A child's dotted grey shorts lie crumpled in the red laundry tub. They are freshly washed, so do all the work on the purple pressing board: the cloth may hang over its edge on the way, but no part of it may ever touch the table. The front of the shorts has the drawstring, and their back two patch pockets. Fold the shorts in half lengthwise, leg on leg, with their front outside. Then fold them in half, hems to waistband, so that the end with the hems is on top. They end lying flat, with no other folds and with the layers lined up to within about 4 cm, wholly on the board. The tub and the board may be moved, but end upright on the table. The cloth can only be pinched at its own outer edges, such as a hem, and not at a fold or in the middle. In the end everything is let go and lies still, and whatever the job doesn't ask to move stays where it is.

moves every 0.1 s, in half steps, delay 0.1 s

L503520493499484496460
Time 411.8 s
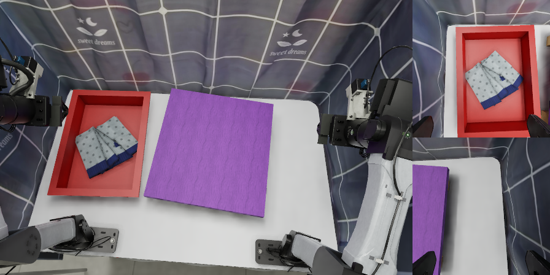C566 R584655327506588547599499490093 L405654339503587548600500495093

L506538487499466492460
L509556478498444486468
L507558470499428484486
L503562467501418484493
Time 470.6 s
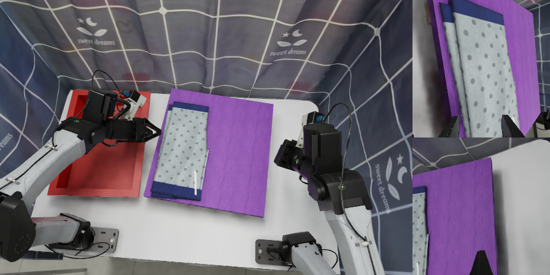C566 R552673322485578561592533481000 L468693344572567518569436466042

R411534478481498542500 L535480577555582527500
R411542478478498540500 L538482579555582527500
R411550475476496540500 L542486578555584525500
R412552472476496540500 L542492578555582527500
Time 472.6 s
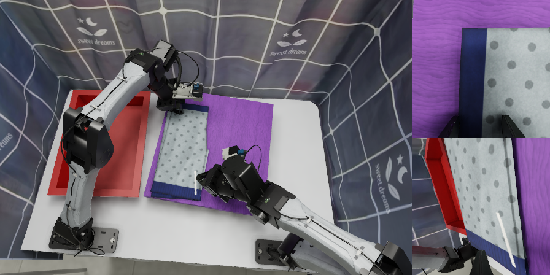C566 R497695308430561536554579472000 L484705370541591497489501401043

R507528491497502494500 L501514496
R507528491497500494500 L501514496
R505520493 L501514496
R501512496 L501514496
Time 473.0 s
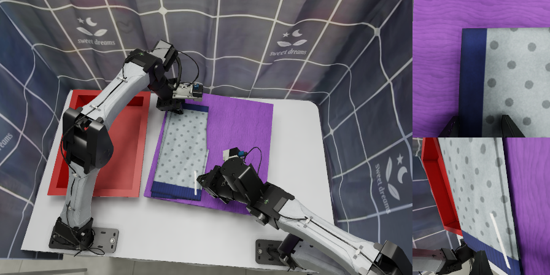C566 R498698307431563536555578470000 L484705370541591497489502401043

R500504498 L501514496
L501514496
L501514496
L501514496
L501502496
L501488496
L501472496
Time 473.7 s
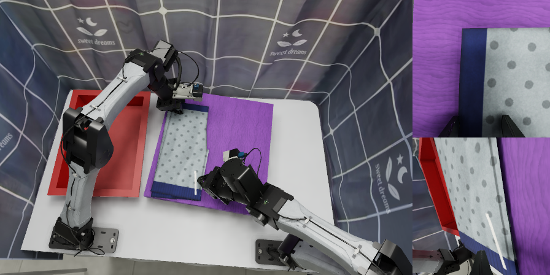C566 R497698306431563536556578470000 L484705370540591497489501401043

L504456501
L510470521
L512498533502502500500
L508522525
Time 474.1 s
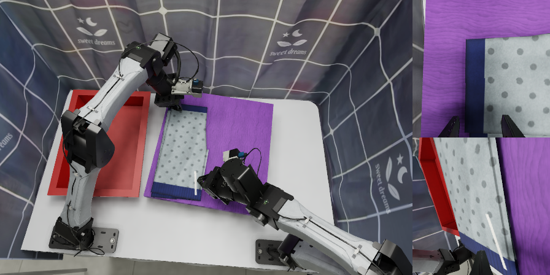C566 R497698306431563536556578470000 L484698370540592497488502401043

L505524515
L503510508
L503500508
L503500506
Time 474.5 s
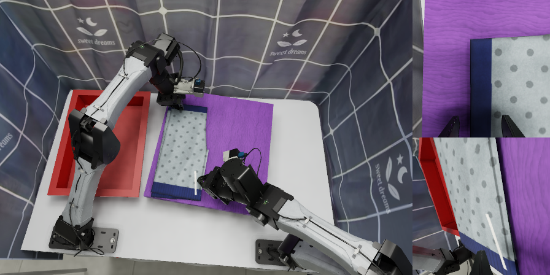C566 R497698306431563536556578470000 L485701371539592495487500401043

L503502506
L503502506
L502504502
L500506500
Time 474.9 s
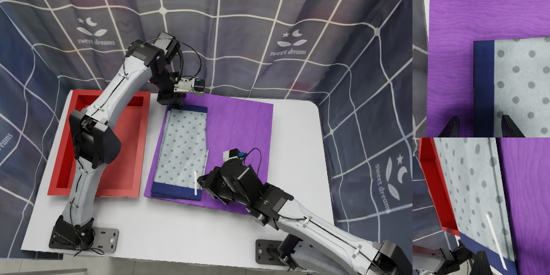C566 R497698306431563536556578470000 L485700372539592496487501401043

hold
hold
hold
L500510500
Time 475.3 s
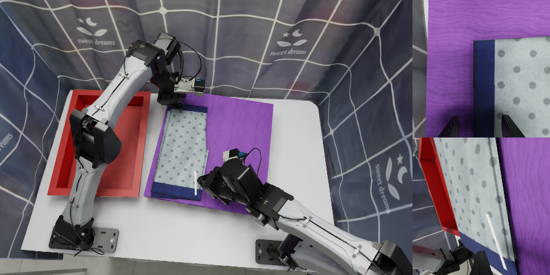C566 R497698306431563536556578470000 L485701372539592496487501401043

L500516500
L500526498
L497534492
L495524493
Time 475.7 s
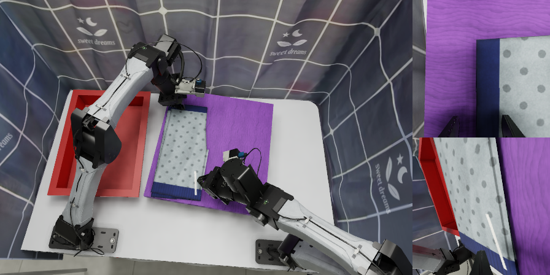C566 R497698306431563536556578470000 L485705373539592495487501401043

L495514493
L495514493
L495514493
L495514493
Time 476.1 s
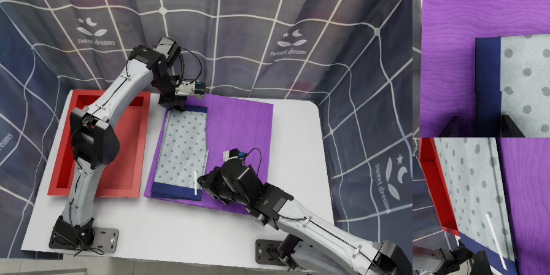C566 R497698306431563536556578470000 L485705372540592496487502401043

L495514493
L495514493
L495514493
L495514493
L495514493
L495502493
L493490493
L495472495
L498456498
L500470498
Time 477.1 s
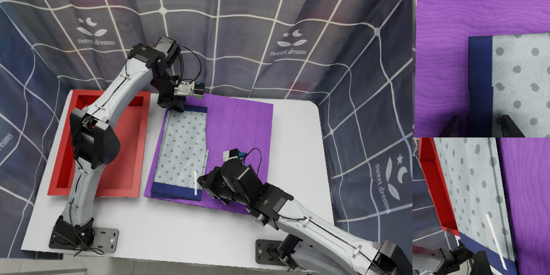C566 R497698306431563536556578470000 L485702371539592494487499401043

L498492490
L496502487
L491482485
L494466491508500499500
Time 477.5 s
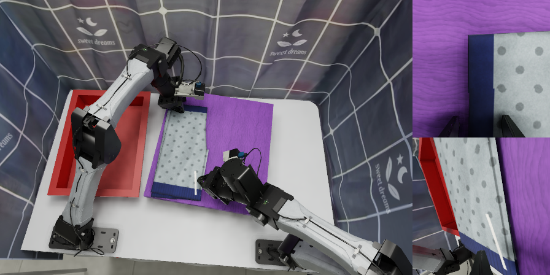C566 R497698306431563536556578470000 L485705371538592493487498401043

L495468493508500499500
L495468493506500499500
L495468493506500499500
L497470494
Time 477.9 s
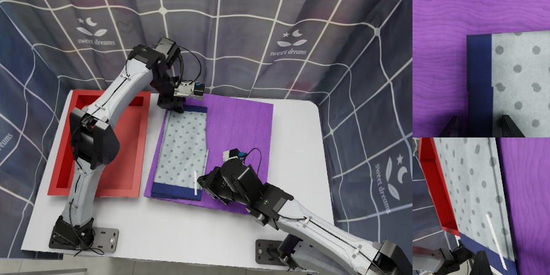C566 R497698306431563536556578470000 L484704370538592494487499401043

L499478496
L500490498
hold
L502504498
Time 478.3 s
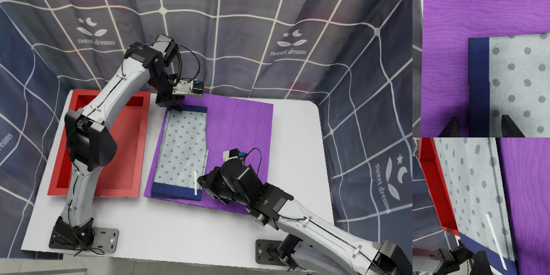C566 R497698306431563536556578471000 L484701370539592496487501401043

L502504498
L502504498
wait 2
L500510500
L500518500
L500524502
L503522504
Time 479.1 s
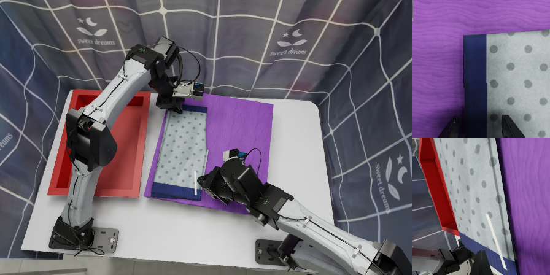C566 R497698306431563536556578471000 L484705369538592494487499401043

L502514502
L500516502
L500516502
L500516502
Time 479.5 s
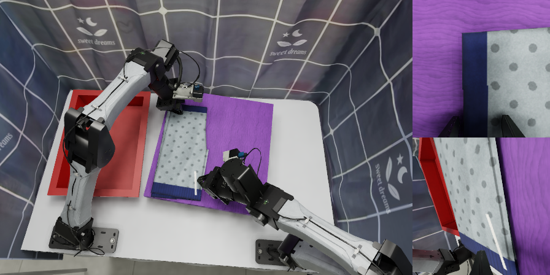C566 R497698306431563536556578471000 L484705369539592496487501401043

L500516502
L500516502
L500516502
L502516502
L500516502
L500514502
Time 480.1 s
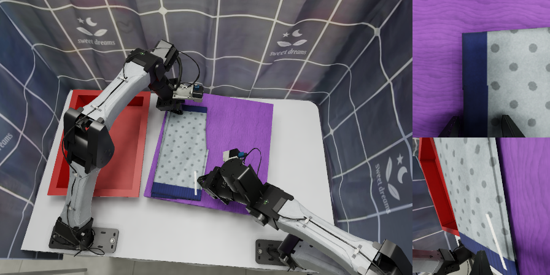C566 R497698306431563536556578471000 L484705369539592497487502401043

L500516502498500500460
L500514502498500500460
L497516496494500503482
L498514498496500503490
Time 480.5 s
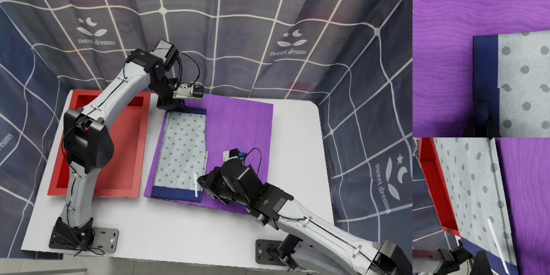C566 R497698306431563536556578471000 L484705370540592498487503401012

L498512498496500503490
L500512498496500503490
R500506500 L506492523504498499490
R500512500 L514472546512498498490
R502522500 L522436567523496492490
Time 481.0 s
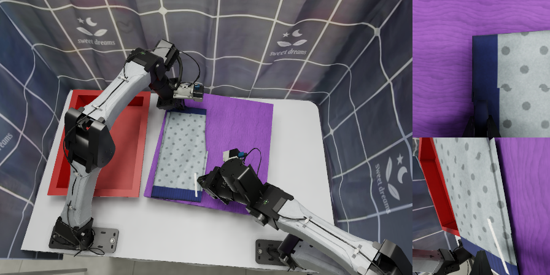C566 R497698307431563536555578471000 L485705371539592496487502401012

R504534497 L524400579536494488490
R505540495 L517366552540492485490
R505538495 L507348519538492485490
R505532495 L495350472525494490490
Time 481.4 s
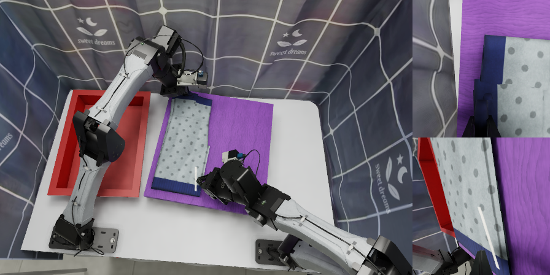C566 R497702307431562536555578471000 L488697379542591508489514402012

R505528495 L493326444523496490490
R504522497 L493312422523500490490
R504518497 L491320410523500490490
R504514497 L487346401519500491490
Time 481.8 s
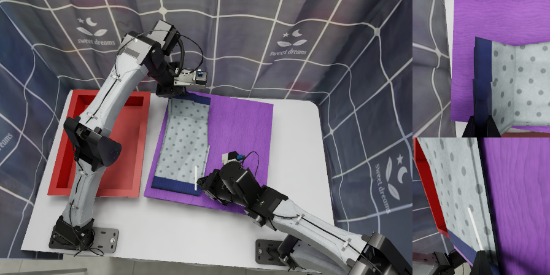C566 R497704307431563536555578471000 L486683370540591508487514402012

R505512495 L481372388511498494490
R505510495 L475402378506496497490
R506510497 L475422376504496499490
R504508497 L473446377515496495490
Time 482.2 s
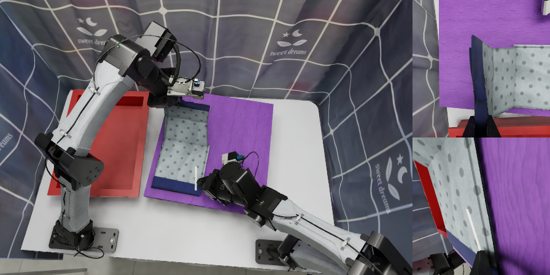C566 R497705307431563536555578471000 L484668348538592507484514402012

R503508495 L473462379527494491490
R503508495 L469486377537494490490
R504508497 L469500386543492489490
R504508497 L470524408557490488490
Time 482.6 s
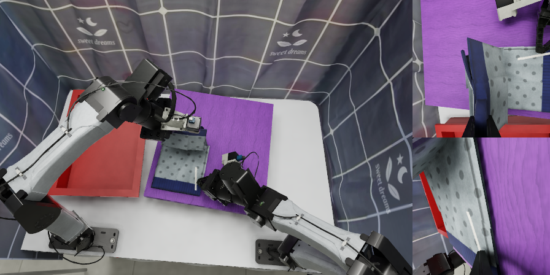C566 R497705307431562536555578471000 L482669328543588521482531407012

R504508497 L472542428567488487490
R504508497 L468550444567484489490
R504506497 L465548459563482491490
R504506497 L466532479555480491490
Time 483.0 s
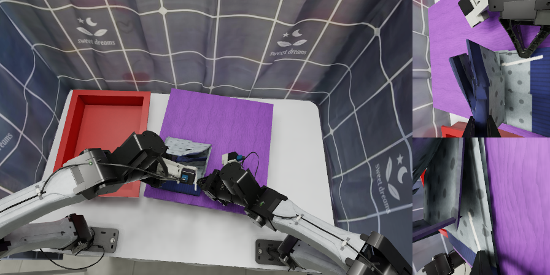C566 R497705307430562536555578471000 L482681313550573546482561423012

R504506497 L468520491545480490490
R504500497 L473516494545482488490
R504496499 L478524488546484486490
R508468501 L475534484551486487490
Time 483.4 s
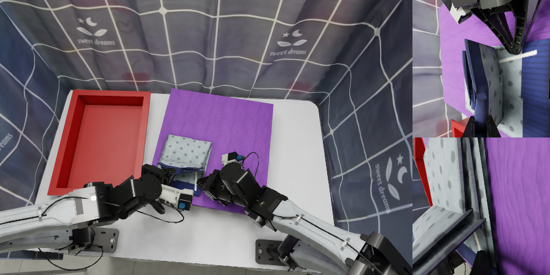C566 R497705306430562536555578471000 L481689309552560561485577438012

R511440504 L472542489553484491490
R546426521 L470522501538484496490
R578414542508500509500 L469510509521486503490
R574410544513498516500 L478498512509490503490
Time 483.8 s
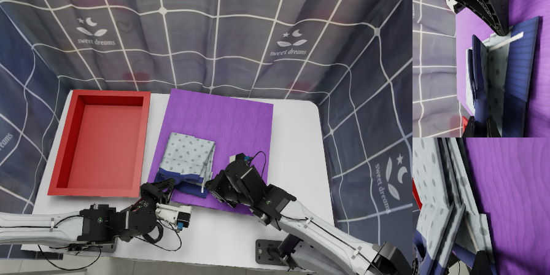C566 R509705306439572533560570461000 L479695306552541575491590457012

R547404539519490519500 L489494506506494497490
R510416525521484519500 L493492505504496497490
R489426518521486517500 L492492503
R480432514521488515500 L494492503
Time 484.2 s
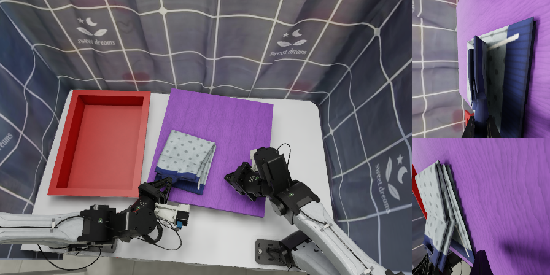C566 R517701309436570533558572462000 L478695306550540577491591459012

R483436517518492513500 L496492503
R485438519516496511500 L498494502
R485440521516498511500 L498494502
R489448518514498510500 L500494500
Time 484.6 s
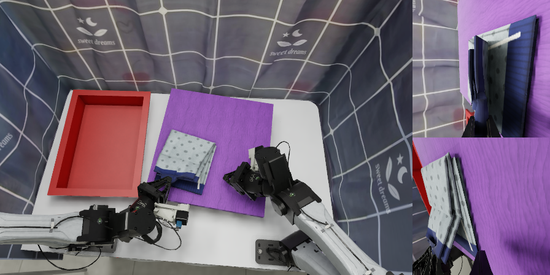C566 R516697309433566533557575467000 L478695306550539577492591459012

R494466511509500507500 L500496500
R497484507
R499492504
R498496502
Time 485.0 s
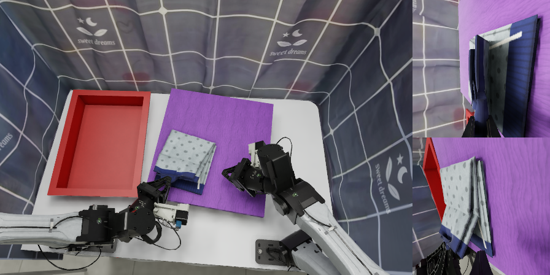C566 R515694311431563535555578470000 L478695306550539577492591459012

R498498502
hold
hold
hold
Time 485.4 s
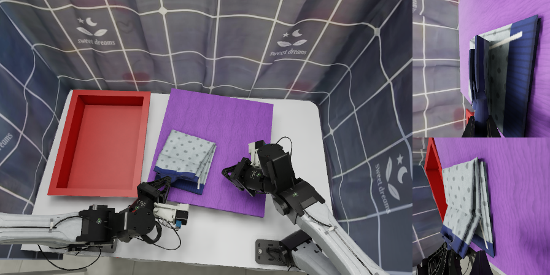C566 R515693311431563536555578470000 L478695306550539577492591459012

R507494503500500498530 L500498500500500498520
R513488506500500498530 L500498500500500498520
R521480507500500498518 L493488485487500508514
R523480506 L484478468474500516500
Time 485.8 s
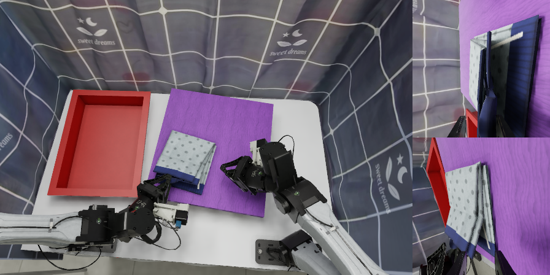C566 R517691312431563537555578469030 L475697306547543577485590458030

R523476504 L486436468460496501500
R523474504 L494402475448490478500
R523474504500494500500 L480398501443484461500
R523474504500494500500 L468404526441478451500
